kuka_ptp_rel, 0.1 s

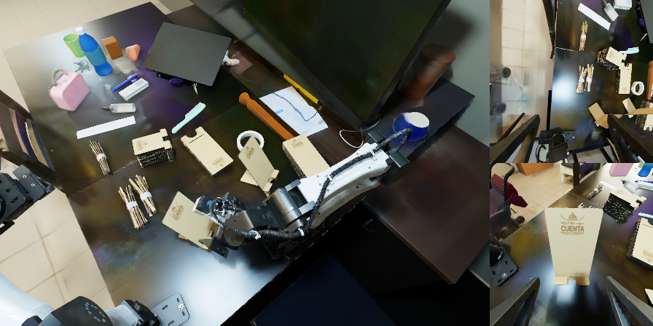R joints 84 40 26 -31 34 29, 115 -20 134, 61 53 -59, 66 -75 1, 94. L joints 20 82 103 -90 17 3, 273 277 303, 42 -16 -89, 18 -95 25, 93. Camera -111 23 767, 45 -29 -85, -53 -85 1

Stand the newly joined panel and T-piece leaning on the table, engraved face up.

R: GRIP(94.0)
L: GRIP(94.0)
